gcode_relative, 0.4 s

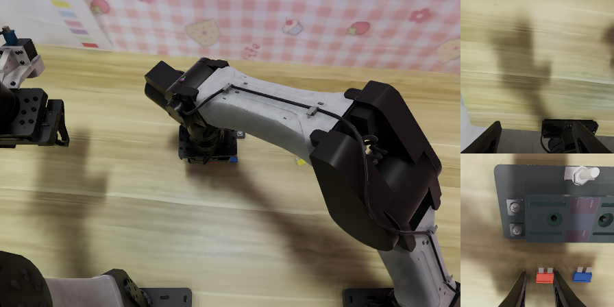R 278 102 14, 0 -1 -100, 3 -100 1, 30. L 237 347 190, 0 1 -100, 0 -100 -1, 76. Camera 43 61 622, 37 0 -93, 0 -100 0

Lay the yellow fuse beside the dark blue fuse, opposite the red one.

T1 G91 G1 X0.3 Y-3.8 Z27.5 A0.1 B-0.2 C0.6 S30.2
T2 G91 G1 X0.0 Y0.0 Z0.0 A0.0 B0.0 C0.0 S75.6
